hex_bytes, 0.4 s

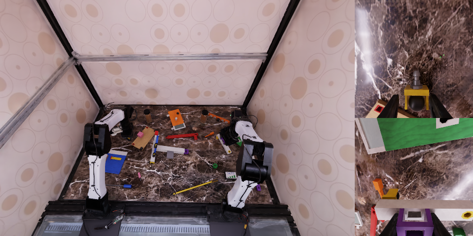R 276 803 492, -11 97 23, 39 25 -89, 38. L -336 864 562, -7 100 -4, -11 4 99, 44. Camera 885, -1 77 64, 100 1 0

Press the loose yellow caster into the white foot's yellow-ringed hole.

800800800800800800FFF7FE804801800800800890
